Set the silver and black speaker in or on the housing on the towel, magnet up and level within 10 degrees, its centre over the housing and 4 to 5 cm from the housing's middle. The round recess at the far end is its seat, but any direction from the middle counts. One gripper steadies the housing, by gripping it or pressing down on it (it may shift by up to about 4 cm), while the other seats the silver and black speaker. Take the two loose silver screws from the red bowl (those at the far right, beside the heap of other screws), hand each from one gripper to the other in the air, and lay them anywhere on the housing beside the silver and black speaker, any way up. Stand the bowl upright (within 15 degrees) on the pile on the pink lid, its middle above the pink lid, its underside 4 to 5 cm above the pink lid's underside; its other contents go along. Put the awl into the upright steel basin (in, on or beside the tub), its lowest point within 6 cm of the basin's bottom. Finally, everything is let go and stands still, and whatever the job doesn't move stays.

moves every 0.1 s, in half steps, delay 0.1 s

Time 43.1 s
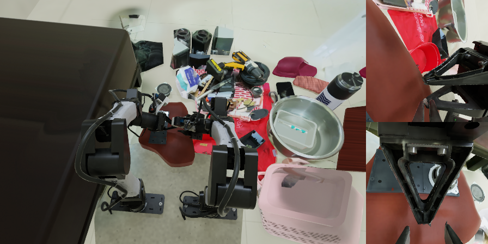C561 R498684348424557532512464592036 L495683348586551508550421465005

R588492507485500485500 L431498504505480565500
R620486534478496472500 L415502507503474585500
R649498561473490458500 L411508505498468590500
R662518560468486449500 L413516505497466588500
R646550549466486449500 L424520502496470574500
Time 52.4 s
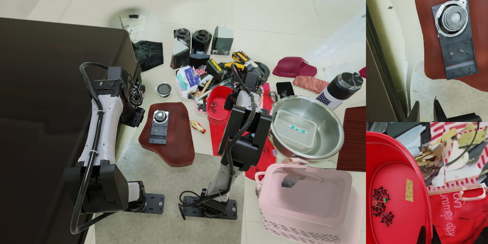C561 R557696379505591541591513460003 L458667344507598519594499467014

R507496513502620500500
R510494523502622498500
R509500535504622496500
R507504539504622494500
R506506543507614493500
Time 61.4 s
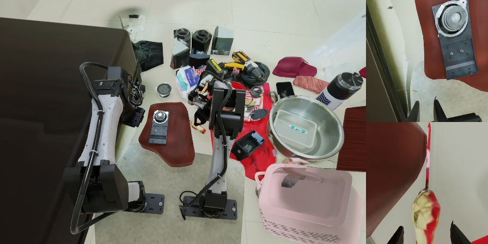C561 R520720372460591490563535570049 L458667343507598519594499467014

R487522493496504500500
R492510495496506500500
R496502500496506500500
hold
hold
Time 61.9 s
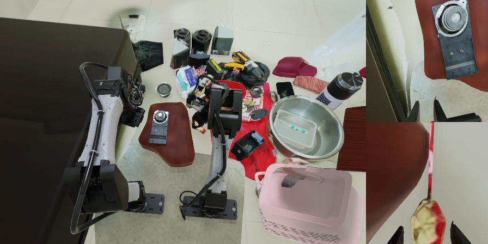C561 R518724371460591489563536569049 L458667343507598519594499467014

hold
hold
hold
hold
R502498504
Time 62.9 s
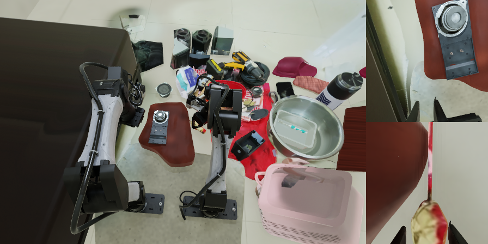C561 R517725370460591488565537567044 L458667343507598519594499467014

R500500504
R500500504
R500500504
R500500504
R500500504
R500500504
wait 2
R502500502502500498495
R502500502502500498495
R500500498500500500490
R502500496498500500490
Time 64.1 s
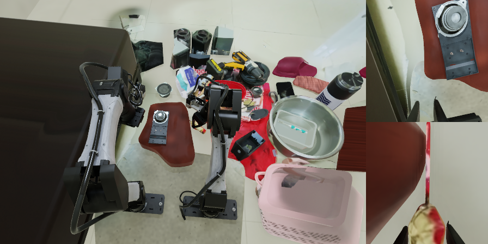C561 R517725371460591490564536568038 L458667343507598519594499467014

R502498496498500500490
R502500496498500500495
R502500498500500500495
R515498509500502500495
R529494516498502500505
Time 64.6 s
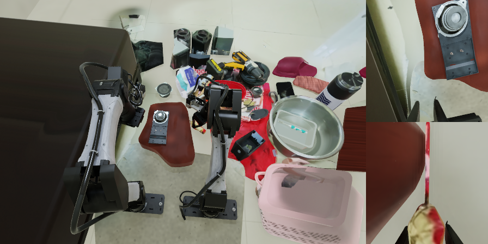C561 R517725371460591490564536568036 L458667343507598519594499467014

R529478518
R527464514
R523422510
R521384508
R529348514512502497500
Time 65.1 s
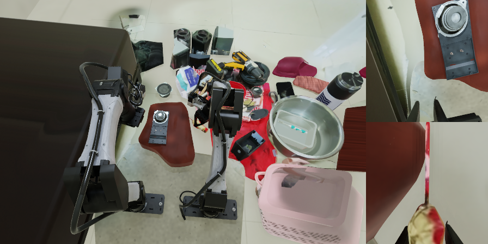C561 R519721370459590483564541565036 L458667343507598519594499467014

R536322525520504496500
R562338525527510494500
R583370519529518494500
R620414506530530497500
R645438498532540497500
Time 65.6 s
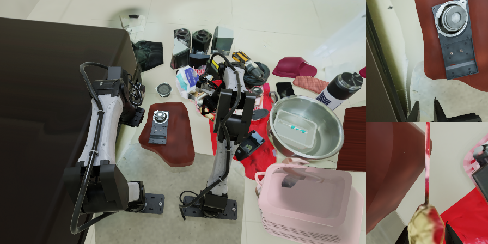C561 R529695373459591493569536563036 L458667343507598519594499467014

R661454490536546497500
R664462484536548499500
R662466482536550501500
R658468481536550503500
R656466481538550503500
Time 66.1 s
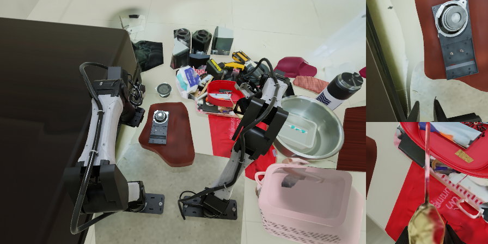C561 R565691372466590528588521542036 L458667343507598519594499467014

R656464483540550503500
R654464485538552505500
R654468485537552509500
R644492488531544511500
R639514494527538512500
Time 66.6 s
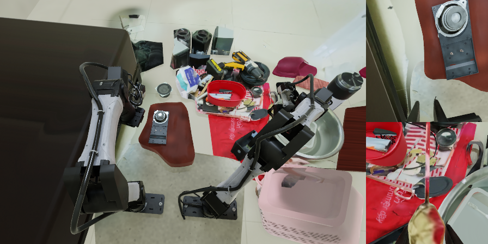C561 R602687369484579559599510513036 L458667343507598519594499467014

R611534497517524511500
R588540499511514509500
R562528503508506505500
R546516502508502501500
R528498502508502499500
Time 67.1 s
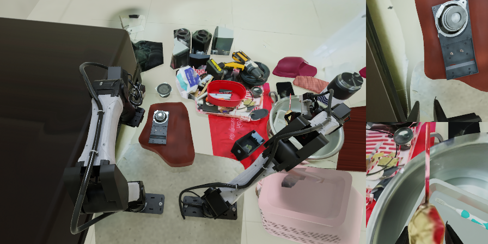C561 R621698368489574566599515500036 L458667343507598519594499467014

R518488500506500499500
R514484501
R512486501
R508490497
R508492497
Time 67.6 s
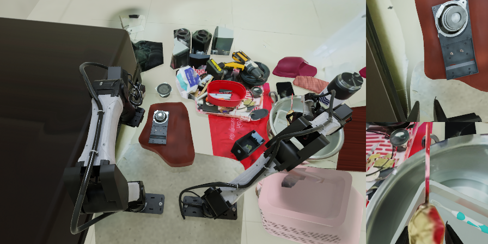C561 R623698369490573567599514500036 L458667343507598519594499467014

R508492497
R506494499
hold
hold
hold
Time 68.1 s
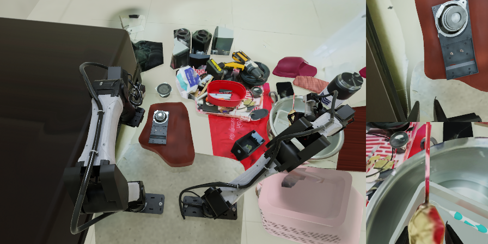C561 R624697368490572569599514500036 L458667343507598519594499467014

hold
R506518495496502504500
R511538487492504505500
R513570485490504505500
R513592483490504505500
R511588489492504501500
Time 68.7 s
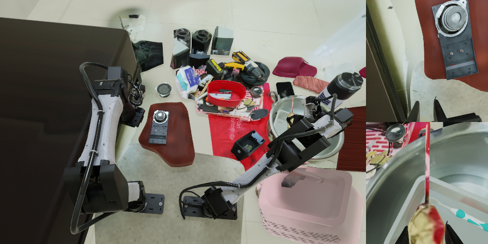C561 R625704367487573567598518498036 L458667343507598519594499467014

R509574493494502498500
R503554492494502498500
R495548490494502499500
R491542487494502501500
R489534485492502503500
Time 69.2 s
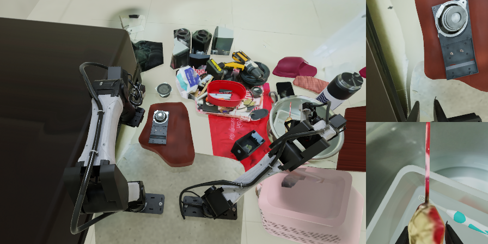C561 R627713368489573567599517498036 L458667343507598519594499467014

R491528487492502503500
R491524487494502501500
R491524487494502501500
R491524487492502501500
R495516490494502501500
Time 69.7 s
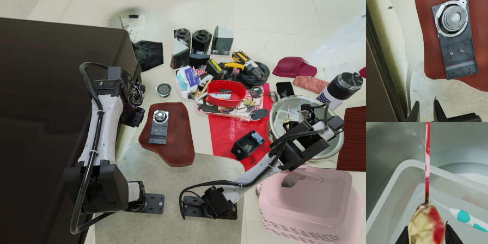C561 R626716367488574566598518498036 L458667343507598519594499467014

R499508494
R498506496
hold
hold
hold
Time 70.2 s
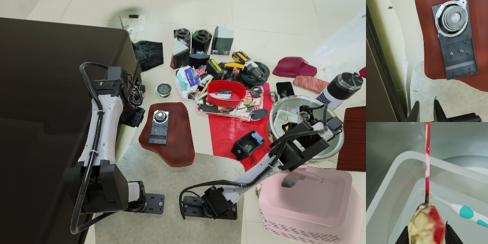C561 R626717366488575565598518497036 L458667343507598519594499467014

hold
R500498500500500500514
R500500500500500500511
R500498500500500500506
hold
hold
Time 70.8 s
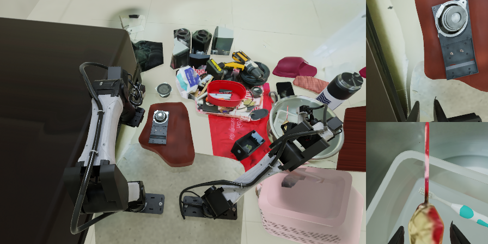C561 R626718366488575565598518497048 L458667343507598519594499467014

hold
R512464495502500494500
R527428490507502489500
R524396482507502491500
R522364480507500489500
R517332483507498487500
R519314488509496485500
R517330491509496485500
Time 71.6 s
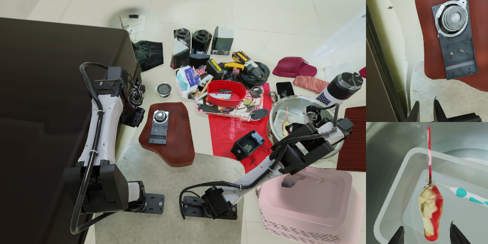C561 R626706359485577562597523494048 L458667343507598519594499467014

R514354495509496487500
R512386499509496489500
R510404501509496489500
R512424505511496487500
R509438507511496489500
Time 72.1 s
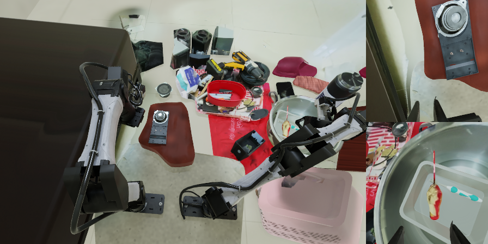C561 R627689356485577562597523495048 L458667343507598519594499467014

R505446508509498489500
R505446510509498489500
R503448510509498491500
R503448510509498491500
R505450510509498491500
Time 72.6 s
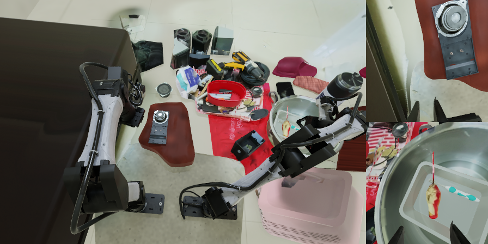C561 R628687356486577562598522495048 L458667343507598519594499467014

R501458508507498493500
R498476506
R496496502
R498506500
R498508500
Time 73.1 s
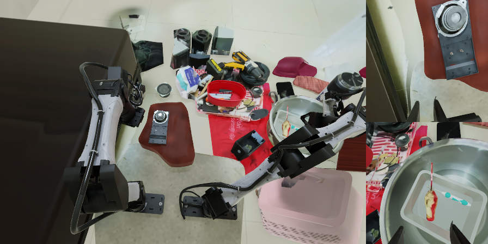C561 R628681357489575565598517497048 L458667343507598519594499467014

R500508500
R500508500
R500506500
R500508500
R502506500
R500506500
R500506500
R500508500
R500508500
R500508500
R500508500
R500508500
R500508498
R500508498
R500508500
R500506500
R500506500
R500506498
R500506500
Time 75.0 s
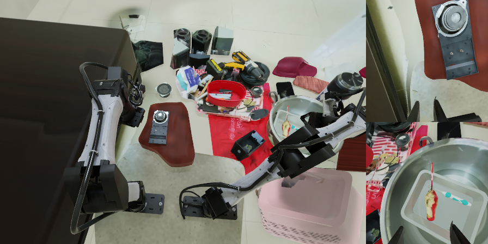C561 R628681357489575565598518497048 L458667343507598519594499467014

hold
hold
hold
hold
hold
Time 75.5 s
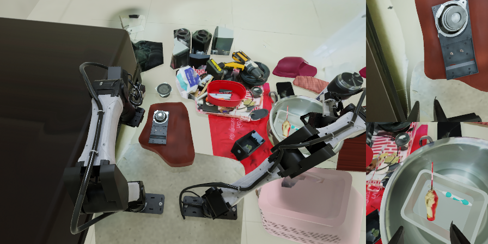C561 R628681357489575565598518497048 L458667343507598519594499467014

done
